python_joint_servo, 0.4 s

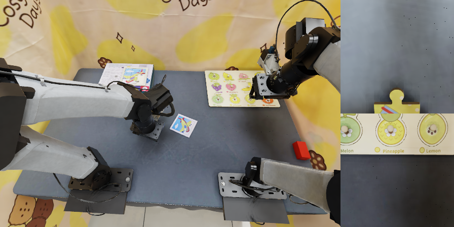R joints -9 68 59 -61 -4 -11, 252 -267 158, 33 2 -94, 6 -100 0, 46. L joints -44 80 36 -39 -4 -25, 166 94 16, 13 -4 -99, -32 -95 -1, 47. Camera -88 3 558, 54 4 -84, 5 -100 -1
right.servo_j([-0.153, 1.192, 1.024, -1.071, -0.068, -0.199])
right.gripper.move(0.046)
left.servo_j([-0.766, 1.402, 0.629, -0.683, -0.063, -0.433])
left.gripper.move(0.047)

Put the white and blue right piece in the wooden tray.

left.servo_j([-0.769, 1.407, 0.623, -0.685, -0.063, -0.437])
left.gripper.move(0.037)
